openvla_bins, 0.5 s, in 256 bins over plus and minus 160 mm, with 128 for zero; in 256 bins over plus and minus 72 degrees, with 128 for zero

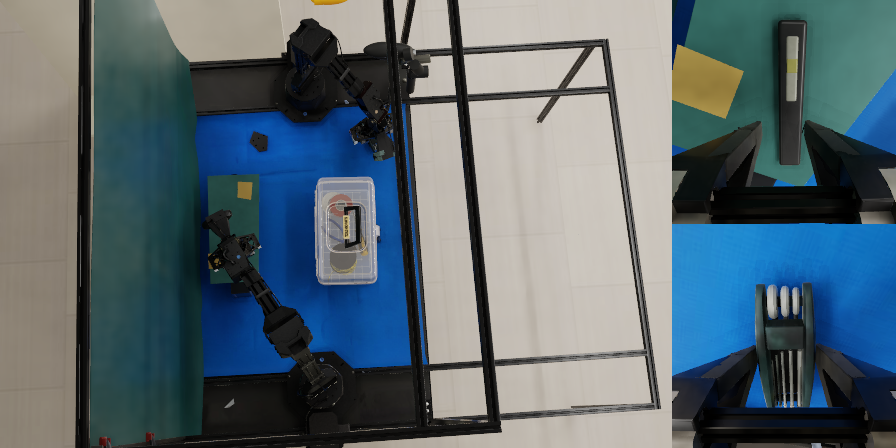R 115 -281 2655, -3 20 98, -93 36 -11, 42. L -293 94 2480, -2 16 99, 88 -47 10, 30. Camera 2556, 0 -22 -98

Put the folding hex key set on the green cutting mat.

129 127 120 128 128 128 0 127 128 128 128 128 128 128
